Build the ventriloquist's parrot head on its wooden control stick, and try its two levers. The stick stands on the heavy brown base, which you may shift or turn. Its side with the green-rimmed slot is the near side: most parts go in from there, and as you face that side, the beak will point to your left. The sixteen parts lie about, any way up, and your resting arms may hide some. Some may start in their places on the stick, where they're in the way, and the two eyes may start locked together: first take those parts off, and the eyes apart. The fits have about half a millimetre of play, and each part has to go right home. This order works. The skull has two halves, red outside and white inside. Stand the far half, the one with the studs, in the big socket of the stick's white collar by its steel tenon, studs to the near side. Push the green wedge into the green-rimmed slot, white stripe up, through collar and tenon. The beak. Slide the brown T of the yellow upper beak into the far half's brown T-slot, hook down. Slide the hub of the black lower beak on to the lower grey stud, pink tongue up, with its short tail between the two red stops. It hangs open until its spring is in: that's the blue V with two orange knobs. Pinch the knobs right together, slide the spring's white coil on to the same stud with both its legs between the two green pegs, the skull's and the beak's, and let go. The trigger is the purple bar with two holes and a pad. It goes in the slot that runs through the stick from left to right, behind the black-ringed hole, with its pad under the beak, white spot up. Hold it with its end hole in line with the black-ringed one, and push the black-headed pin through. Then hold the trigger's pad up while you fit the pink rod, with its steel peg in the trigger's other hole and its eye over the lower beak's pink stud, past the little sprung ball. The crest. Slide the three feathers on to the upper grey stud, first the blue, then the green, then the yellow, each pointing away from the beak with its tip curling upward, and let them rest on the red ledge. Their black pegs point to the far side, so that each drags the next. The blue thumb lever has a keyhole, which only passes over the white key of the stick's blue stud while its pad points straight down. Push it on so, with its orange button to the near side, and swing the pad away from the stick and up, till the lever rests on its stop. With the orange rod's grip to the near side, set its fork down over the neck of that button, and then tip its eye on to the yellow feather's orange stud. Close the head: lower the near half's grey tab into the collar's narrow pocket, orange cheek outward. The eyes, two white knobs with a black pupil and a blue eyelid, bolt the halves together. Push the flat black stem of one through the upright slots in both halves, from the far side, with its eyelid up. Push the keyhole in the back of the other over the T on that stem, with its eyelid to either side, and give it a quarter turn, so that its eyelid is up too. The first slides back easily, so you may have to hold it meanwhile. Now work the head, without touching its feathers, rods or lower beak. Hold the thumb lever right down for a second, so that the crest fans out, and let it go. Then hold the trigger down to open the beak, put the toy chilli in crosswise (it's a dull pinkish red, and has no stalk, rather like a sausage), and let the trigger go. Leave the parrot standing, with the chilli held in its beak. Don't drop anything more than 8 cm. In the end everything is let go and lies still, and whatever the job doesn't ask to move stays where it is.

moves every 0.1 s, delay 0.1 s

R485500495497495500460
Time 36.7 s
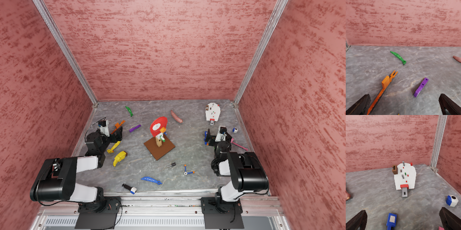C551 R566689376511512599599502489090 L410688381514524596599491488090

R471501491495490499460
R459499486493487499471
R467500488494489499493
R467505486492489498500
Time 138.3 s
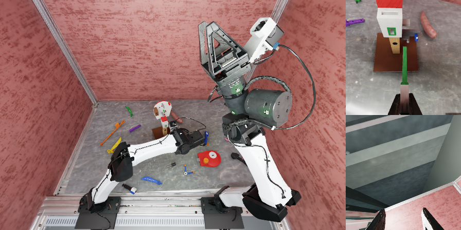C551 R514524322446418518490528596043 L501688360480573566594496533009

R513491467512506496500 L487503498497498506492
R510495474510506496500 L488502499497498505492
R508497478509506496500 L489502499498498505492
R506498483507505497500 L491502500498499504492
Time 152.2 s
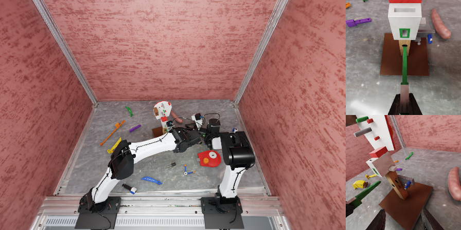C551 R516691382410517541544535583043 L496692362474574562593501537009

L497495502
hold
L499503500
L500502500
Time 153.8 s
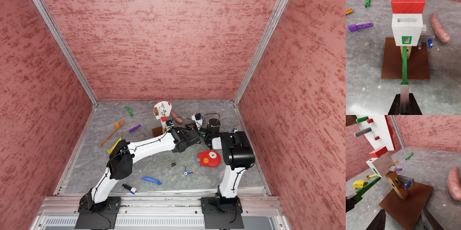C551 R516691382410517541544535583043 L494691363473571565593502536009

L502494499
L503494499
L503495499
L503495499
L502496499
L501495499
L500496499
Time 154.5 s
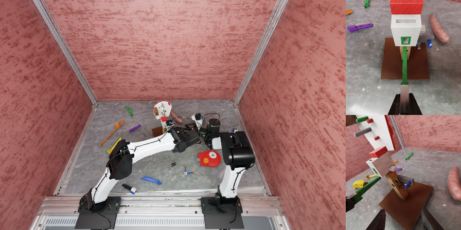C551 R516691382410517541544535583043 L495690363474571565593501536009

L500498499
L501499499
L501499500
hold
L500498501
L500498501
L500498501
L500498501
L500498501
L500498501
L500498501
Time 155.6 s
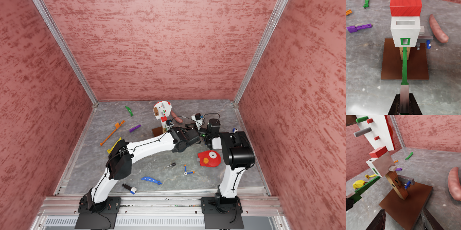C551 R516691382410517541544535583043 L495689363475571565594501535009

L500498501
L500498501
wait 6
L499500504501499500492
L498500507
L498500507
L497500510
L495500512
L495500513
L494500516
L493500518
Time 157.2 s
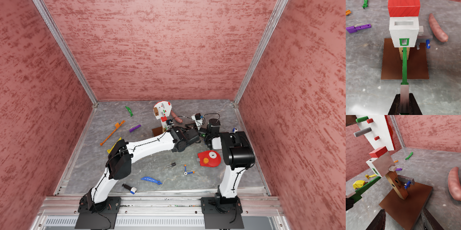C551 R516691382410517541544535583043 L495690364475572565594502534009

L493499517502498500492
L494499514
L496498513
L495499513
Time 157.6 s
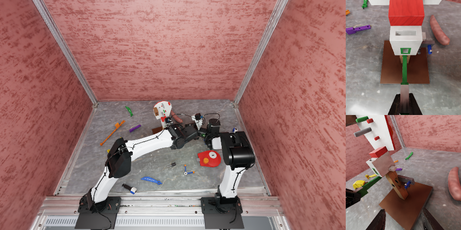C551 R516691382410517541544535583043 L493690367475573564594501535009

L495498516503498500492
L494498519503498500492
L494498520503498500492
L493498523503498499492
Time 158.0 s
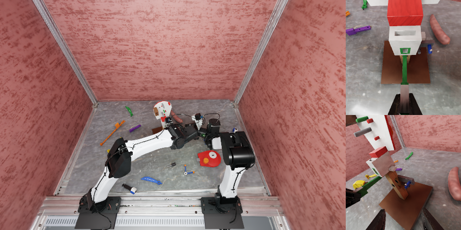C551 R516691382410517541544535583043 L493690367475573564594503534009

L500500500500500500492
hold
hold
L499500502
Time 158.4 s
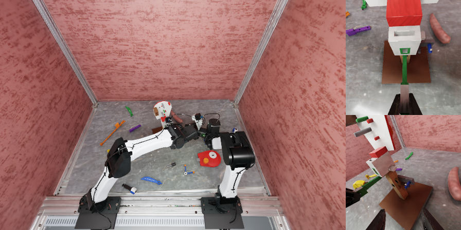C551 R516691382410517541544535583043 L493690367475573563594503533009

L501501503503496499492
L503502505505493499492
L502500505504495498492
L501499505503497499492
L498500505503500501492
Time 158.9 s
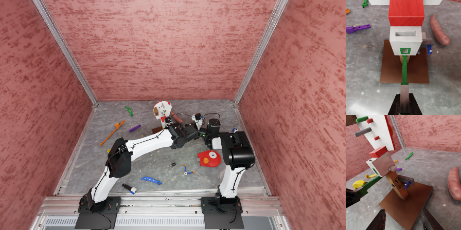C551 R516691382410517541544535583043 L493690367475573563593501536009

L496501505503502501492
L496503506505501502492
L497504507506500503492
L500503509505497503492
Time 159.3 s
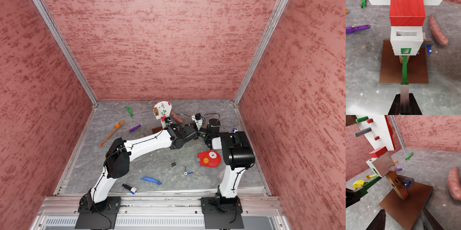C551 R516691382410517541544535583043 L493690367477573565594499535009

L501503509504495503492
L500502508503496503492
L498501507502498502492
L498501507503499502492
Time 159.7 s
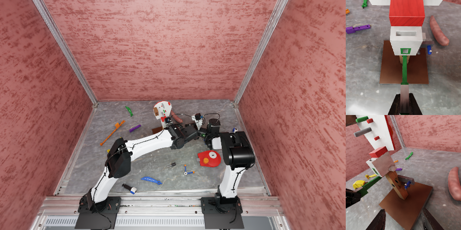C551 R516691382410517541544535583043 L493690367476573564593500536009

L498501507503499502492
L498502507503499502492
L498502507503499502492
L498502507503499502492
L498501507503499502492
L498501507503499502492
L498501507503499502492
L498501508502499501492
L498501509501499500492
L497501511
L496501514
L496501515
L495501518
L494501520
L494501521
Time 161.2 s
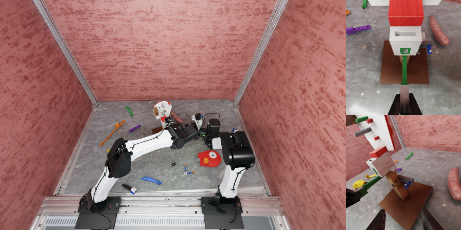C551 R516691382410517541544535583043 L493690367475573564594501535009

L493501524
L492500527
L492501527502498498492
L491501529502497498492
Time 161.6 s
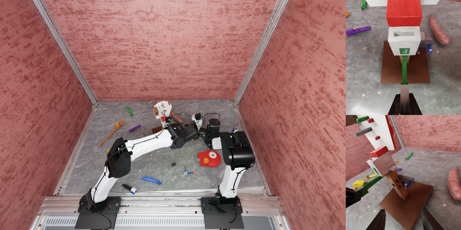C551 R516691382410517541544535583043 L493690368476573564594502533009

L490501530502497498492
L500500500500500500492
L500500500
hold
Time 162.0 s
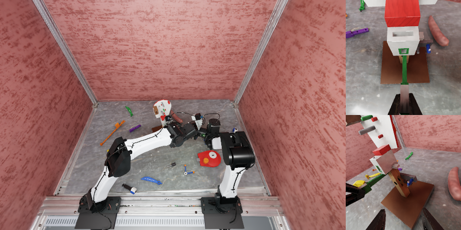C551 R516691382410517541544535583043 L493690369476573564595502532009

hold
L500500501500498500492
L501500502500496500492
L500498502498497499492
L499496503496500499492
L495498502498503499492
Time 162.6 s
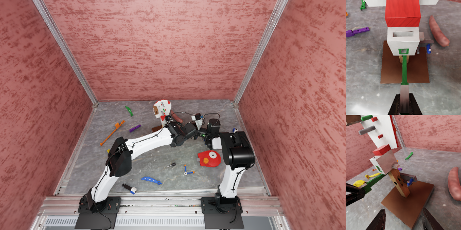C551 R516691382410517541544535583043 L493689369476574563594502534009

L494499502500506500492
L494502504503504501492
L496504506506501502492
L500503507505496502492
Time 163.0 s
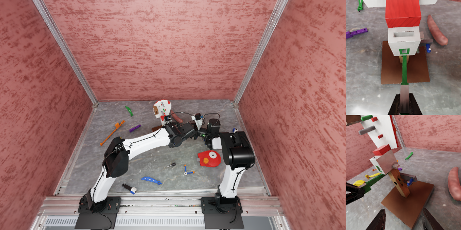C551 R516691382410517541544535583043 L492689369478573564595501530009

L502502508503492502492
L500500507501495501492
L497500505500499501492
L496500505
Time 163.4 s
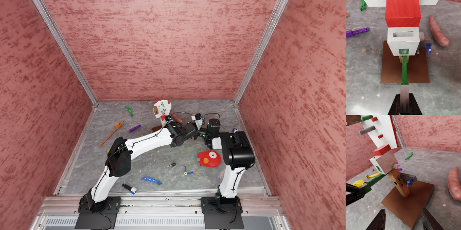C551 R516691382410517541544535583043 L493689369476573564594502533009

L496500505
L497500505
L497500505
L497500505
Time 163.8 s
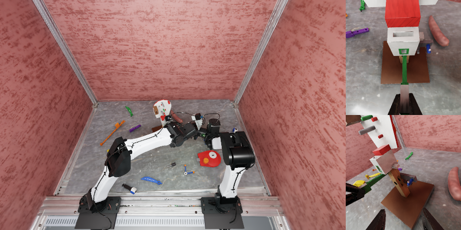C551 R516691382410517541544535583043 L493689369476573564595502533009

L497500505
L497500505
L498500505
L498500505
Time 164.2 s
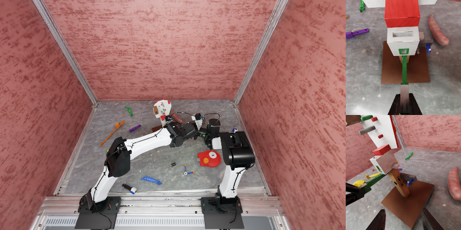C551 R516691382410517541544535583043 L493689369476573564595503532009

L499500502
L500501499502498500492
L501501497502498500492
L502501494503497501492
L503502492503497502492
L502502492503498502492
L502502492503499503492
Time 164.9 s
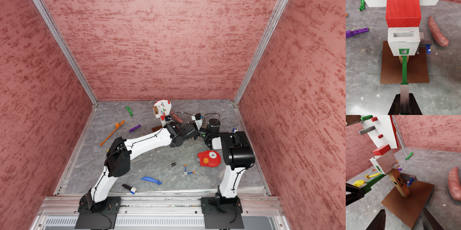C551 R516691382410517541544535583043 L493689369477573564594501533009

L502501492503499503492
L502502492502499504492
L501501492502500504492
L502501492502500504492
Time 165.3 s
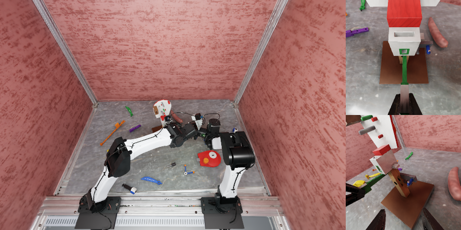C551 R516691382410517541544535583043 L493689369477573565594500534009

L500501494501500504492
L500501495501500503492
L500501496
L501501498
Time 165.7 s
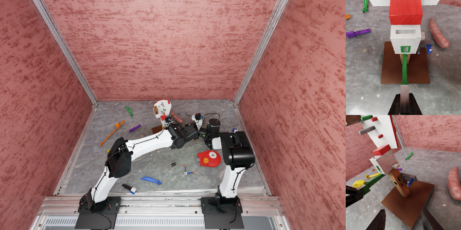C551 R516691382410517541544535583043 L493690369474571566594502535009

hold
hold
hold
hold
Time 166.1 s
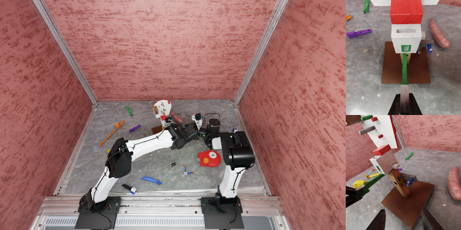C551 R516691382410517541544535583043 L493690368474570566594502535009

L500501502
L499501505500500500492
L498501506
L498502508
L497502510
L497502511
L496502513
L495502516
L495502516
L494502518
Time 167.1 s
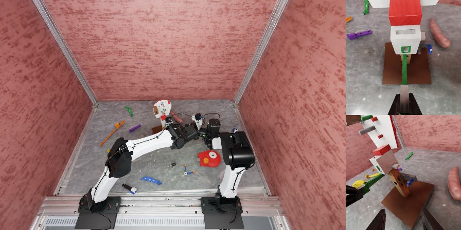C551 R516691382410517541544535583043 L492690369473570566594504534009

L495501518
L500500500500500500492
hold
hold
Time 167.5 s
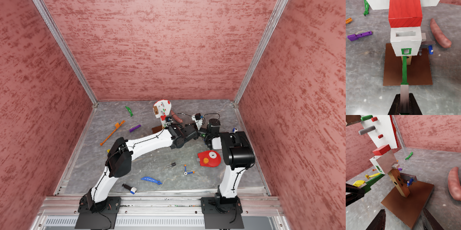C551 R516691382410517541544535583043 L492690369473570566594505533009

L500500503
L501500504502498499492
L504500505503497498492
L502499505502498497492
L501498505500500497492
L498498504500502497492
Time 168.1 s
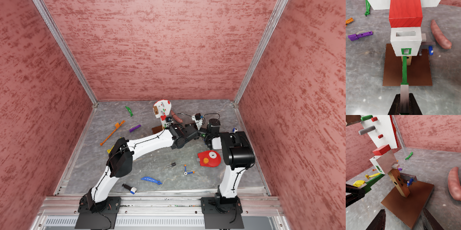C551 R516691382410517541544535583043 L492690369472569566594505535009

L496499504501503498492
L496501505502503498492
L498502507503501499492
L500501508502498498492
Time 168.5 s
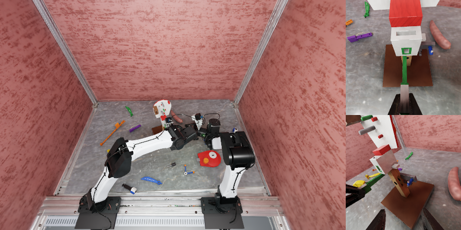C551 R516691382410517541544535583043 L492690369473568568594505533009

L502500508501496498492
L501499508500498498492
L499499507499500497492
L498499507499500497492
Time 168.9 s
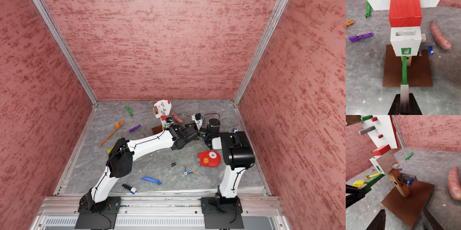C551 R516691382410517541544535583043 L492690369472568568594505534009

L498499507499500497492
L499499506499500497492
L499499507499500497492
L499499506499500497492
L498499507499500497492
L499499506499500497492
L499499506500500497492
L500499503500500497492
L501499501501500496492
L502499499502500496492
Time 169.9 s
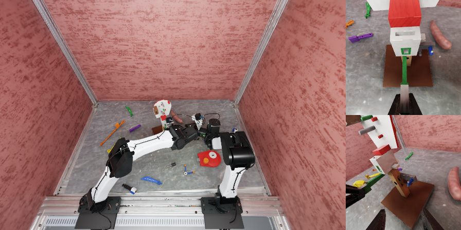C551 R516691382410517541544535583043 L492690369472568568594506534009

L502499500502499497492
L502499500501499497492
hold
hold
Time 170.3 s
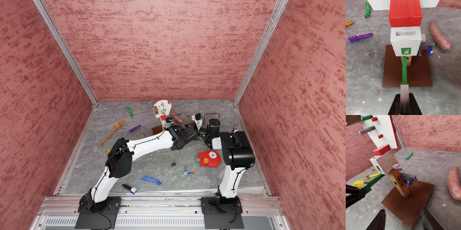C551 R516691382410517541544535583043 L492690369472567568594505534009

hold
hold
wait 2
L504499494
L506499489501501499492
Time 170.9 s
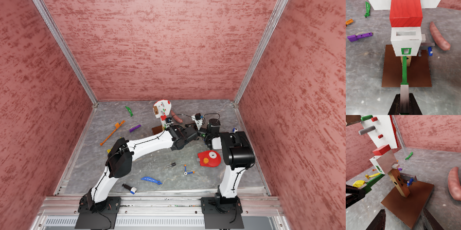C551 R516691382410517541544535583043 L492690369472567569594503535009

L507499486
L506499487
L506498485502502502492
L506497484503502503492
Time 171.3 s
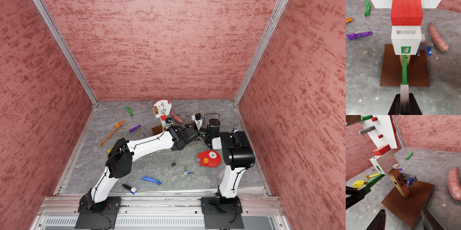C551 R516691382410517541544535583043 L493690369473567569593501536009

L505497483504502503492
L505493485509502505492
L503490487513501506492
L502490490511501505492
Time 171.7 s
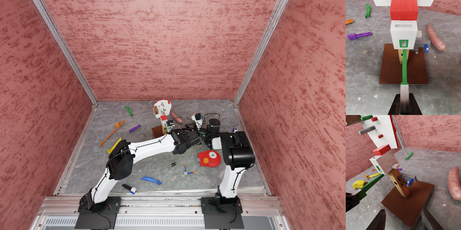C551 R516691382410517541544535583043 L495690366473564572593500536009

L500494493506501503492
L498500492
L498504491497501502492
L499506490495502502492
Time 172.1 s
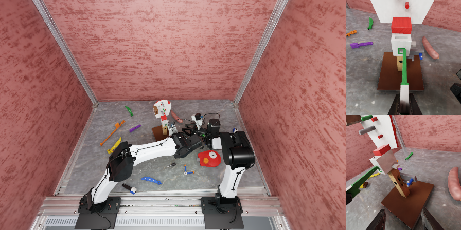C551 R516691382410517541544535583043 L496685366471552580593497535009

L500508489494502502492
L499508490494502502492
L499507492495501502492
L500506493495501501492
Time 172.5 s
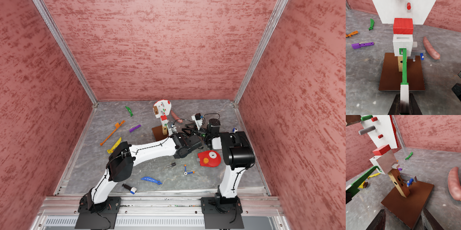C551 R516691382410517541544535583043 L495686366471552580593498536009

L501505495496501500492
L501503497
L501502499
hold
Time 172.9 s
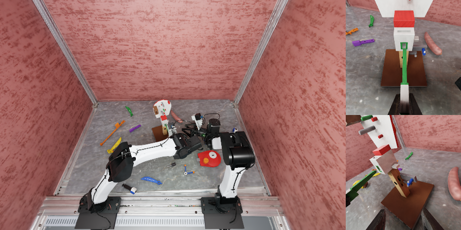C551 R516691382410517541544535583043 L495687364471555578594500535009

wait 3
L498499503501499500492
L497499505
L496499507502498500492
L496499507
L496499508
L496499508
L497498508
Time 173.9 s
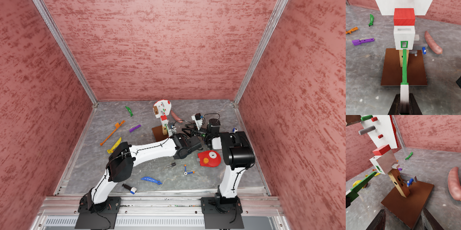C551 R516691382410517541544535583043 L495688364471556578594500535009

L497497508
L497498507
L498497507
L498497507
L498497506
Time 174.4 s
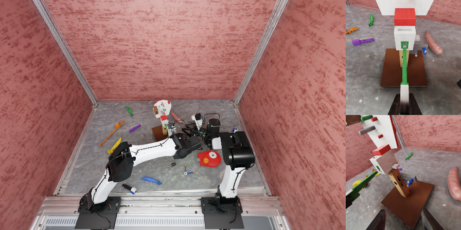C551 R516691382410517541544535583043 L495688364471556578594500535009

L499498505
L500498503
L501498501
hold
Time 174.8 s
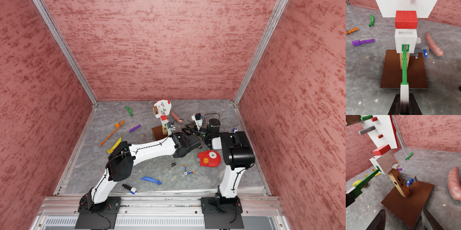C551 R516691382410517541544535583043 L494688366470555578593499536009

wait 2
L501498500
L501498500500501500492
hold
L501498501
L500498501
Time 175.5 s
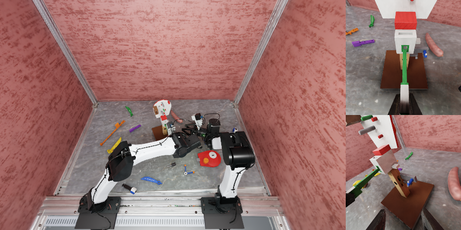C551 R516691382410517541544535583043 L494687366470555578593500536009

L500498502
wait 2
L500499501
L501499502
L500500501
L499500501
hold
L498500500
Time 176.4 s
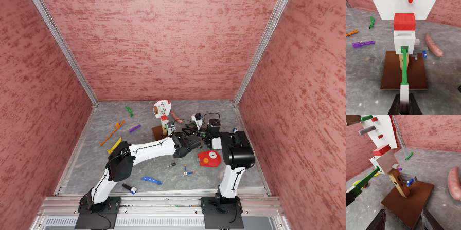C551 R516691382410517541544535583043 L494687366470555578594501535009

L499501500
L499503499
L499503500
L499503500
L498503501
L498503501
L498503501
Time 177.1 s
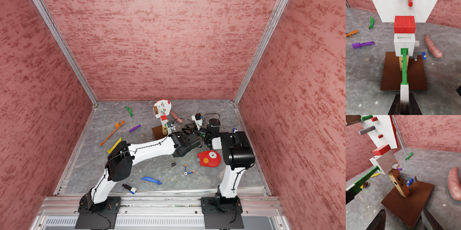C551 R516691382410517541544535583043 L494686366471554579594500535009

L498503501
L498502501
L498502501
L499502501
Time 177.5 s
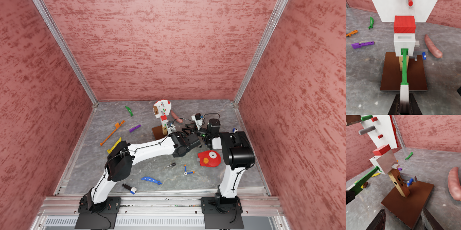C551 R516691382410517541544535583043 L494686367471554579594500535009

L499501500
hold
hold
L501501498
